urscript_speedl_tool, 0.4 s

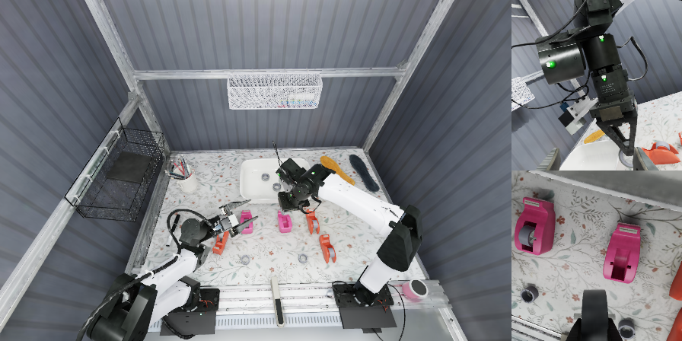R 103 701 391, -23 96 14, 95 19 25, 18. L -25 608 332, 91 -23 33, 40 52 -75, 55. Camera 886, -1 77 63, 100 1 0

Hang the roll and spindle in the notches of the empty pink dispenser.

speedl(in_tool([-0.004, 0.077, 0.095, 0.16, -0.22, 0.26]), a=5) # right
rq_move(255) # right
speedl(in_tool([0.000, 0.000, 0.000, 0.00, 0.00, 0.00]), a=5) # left
rq_move(107) # left
